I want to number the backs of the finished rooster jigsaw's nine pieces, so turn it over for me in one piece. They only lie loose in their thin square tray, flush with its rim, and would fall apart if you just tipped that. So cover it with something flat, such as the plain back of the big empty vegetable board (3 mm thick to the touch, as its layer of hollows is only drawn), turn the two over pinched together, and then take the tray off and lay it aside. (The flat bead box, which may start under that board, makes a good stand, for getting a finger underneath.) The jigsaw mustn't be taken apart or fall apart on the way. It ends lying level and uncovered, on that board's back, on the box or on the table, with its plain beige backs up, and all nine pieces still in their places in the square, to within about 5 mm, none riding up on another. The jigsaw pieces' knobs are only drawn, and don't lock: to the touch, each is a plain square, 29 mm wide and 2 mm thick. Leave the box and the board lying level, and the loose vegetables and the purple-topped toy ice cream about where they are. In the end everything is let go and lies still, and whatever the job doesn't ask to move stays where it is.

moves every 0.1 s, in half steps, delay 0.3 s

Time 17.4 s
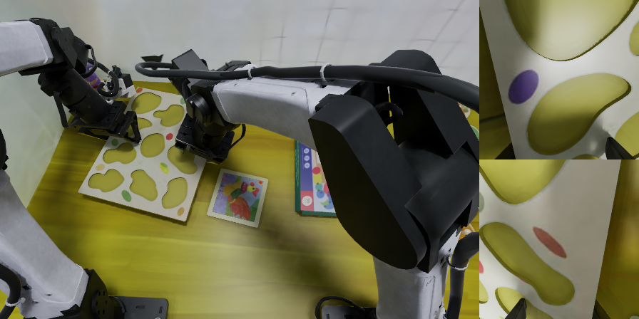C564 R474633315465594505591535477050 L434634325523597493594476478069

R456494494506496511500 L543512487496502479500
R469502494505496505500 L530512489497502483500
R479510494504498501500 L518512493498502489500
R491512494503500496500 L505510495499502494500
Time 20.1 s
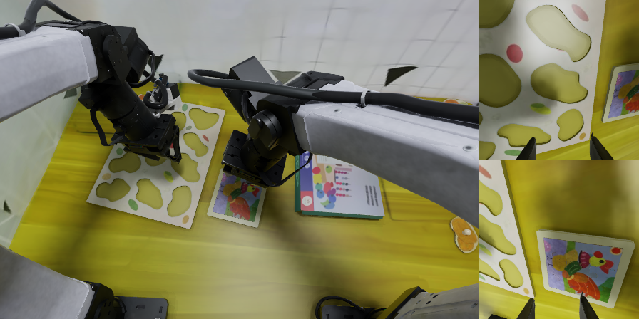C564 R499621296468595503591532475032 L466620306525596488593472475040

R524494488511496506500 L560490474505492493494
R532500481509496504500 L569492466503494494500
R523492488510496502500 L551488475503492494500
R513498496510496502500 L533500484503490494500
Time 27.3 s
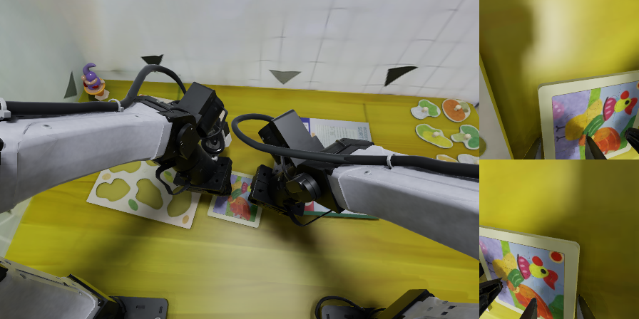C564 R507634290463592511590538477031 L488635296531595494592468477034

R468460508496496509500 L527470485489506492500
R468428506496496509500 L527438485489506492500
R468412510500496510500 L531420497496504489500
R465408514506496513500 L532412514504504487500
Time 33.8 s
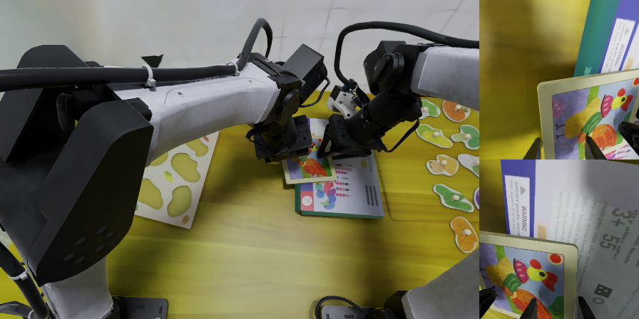C564 R543628313466594497594535507031 L524627311532595504594468509034

R508438501 L478428496
R499428516506502501500 L461416511506506501500
R489428525513504498500 L449414534513508494500
R485434518511506498500 L436432537513508496500
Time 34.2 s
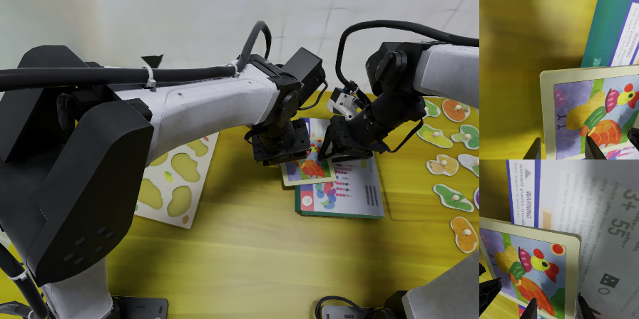C564 R543625309463592491592538506031 L521627306527596496596473511034

R465448516509510497500 L421458534510508500500
R447462515507512497500 L412478527506510503500
R435470511505516497500 L401490519503512505500
R457472515507516497500 L425494511503512505500
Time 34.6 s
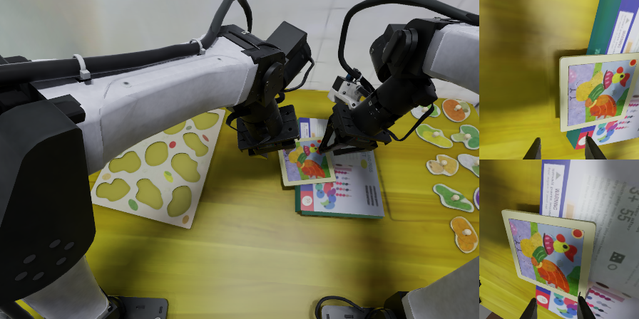C564 R540618311462592493592538507031 L515616311531595500595469507034

R459476513507518497500 L425494509504512503500
R453480512507518497500 L417494507504514503500
R438484507505518495500 L400494512503512505500
R459486503503516494500 L425492511503512505500
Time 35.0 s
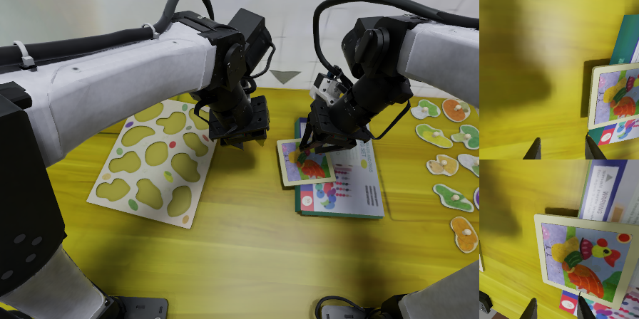C564 R531616311463593494593538503031 L503616313530595499595470503034

R463488503501520494500 L428494507503514505500
R460490507503520494500 L420494506503514505500
R444490504503520492500 L401496509501512504500
R463490503503518492500 L423494508504510503500
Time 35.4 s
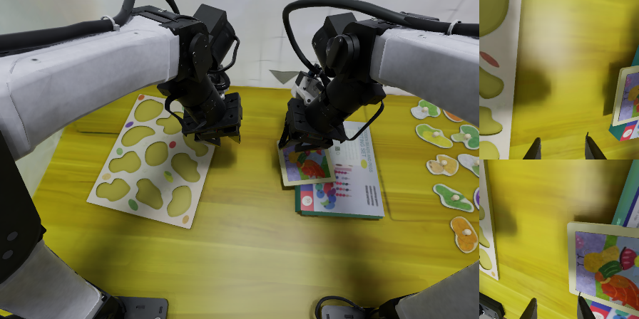C564 R521616311462593496593538500031 L492616315529596498596471499034

R464492508503520492500 L426494505504514503500
R459492513503520492500 L420494504501514504500
R445494512503520492500 L403494507501514504500
R461494515503518494500 L426494507503512505500
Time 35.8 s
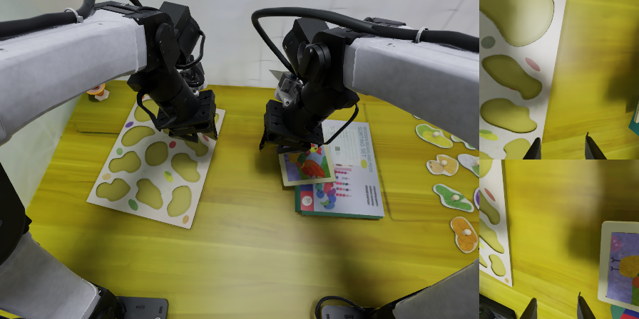C564 R511616310463593498593537496031 L480616317528596498596472496034

R460496521503520494500 L428494507504514503505
R455500522503520492500 L421494508503514505505
R437502521503520492500 L402496513503514505500
R458502519503516492500 L426496513503512505500
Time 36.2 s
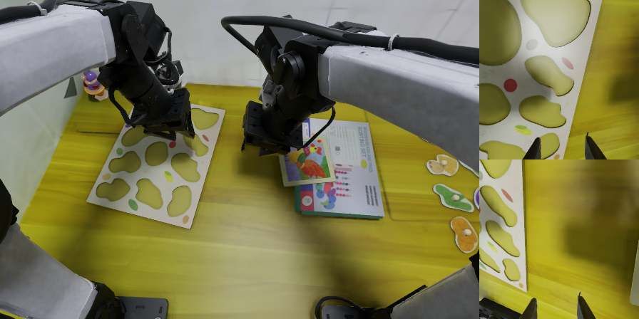C564 R503615309463593499593537491031 L469616318528596496596472492036

R460504521503518492500 L426496515503514505500
R455506524505520493500 L420498518503514507500
R439508524505520493500 L401502521501514506500
R458508519505518493500 L422504516501512508500
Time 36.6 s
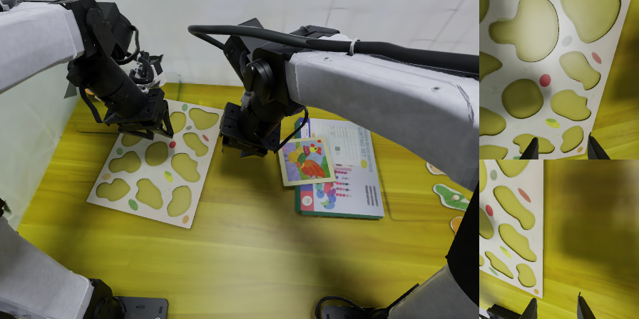C564 R494616309464593500593536487031 L458616319528596496595472489039

R472514521505518493500 L422506514501514508500
R479518525505516493500 L414506513501514508500
R475526524505514493500 L396508516499514508500
R484518521505512495500 L419508512499512508500
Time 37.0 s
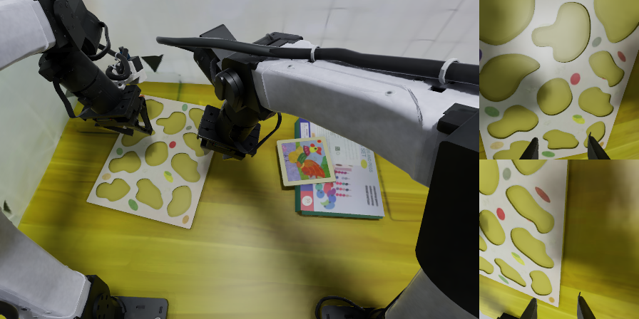C564 R485618308465594502592535483031 L447616321527596496595472485039

R492528521505510495500 L429524510499514508500
R498540522507510495500 L431536510499514508500
R503556515505508493500 L438558507499510506500
R513564504500506490500 L452564506499506506500
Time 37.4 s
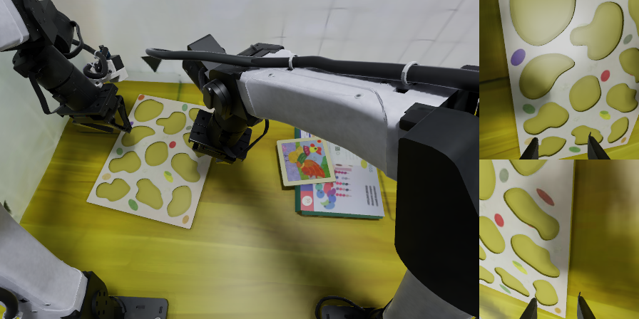C564 R481621309465594503591535480031 L436618323526596495595473481039

R516552501498506489500 L472552495495506505500
R513542504500506490500 L483550483489504504500
R511538506501506492500 L483550483491502504500
R511534506501506492500 L483542483491502504500
